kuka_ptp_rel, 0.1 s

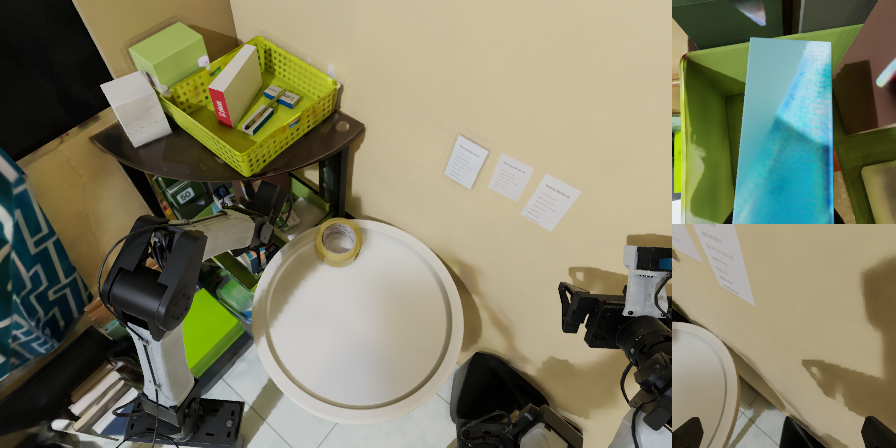R joints -42 38 64 -68 -35 -27, 188 -347 394, 83 2 -55, 2 -100 0, 94. L joints -17 110 62 -22 -34 -55, 406 283 120, 44 45 -78, 69 -72 -2, 38. Camera -83 31 960, 53 3 -84, 7 -100 1

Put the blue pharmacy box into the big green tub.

R: GRIP(94.6)
L: GRIP(31.0)
